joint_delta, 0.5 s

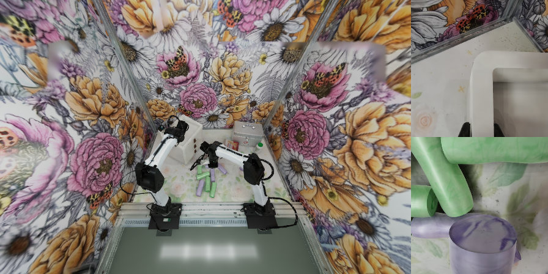R joints 48 120 101 -70 -1 -44, 272 -3 91, 0 1 -100, 100 3 0, 24. L joints -17 98 97 -69 -44 -71, 387 309 263, 44 59 -68, 86 -50 11, 17. Camera -128 55 901, 65 -1 -76, -1 -100 1

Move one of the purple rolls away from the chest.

R517343182647501686485 L500500500500500500486
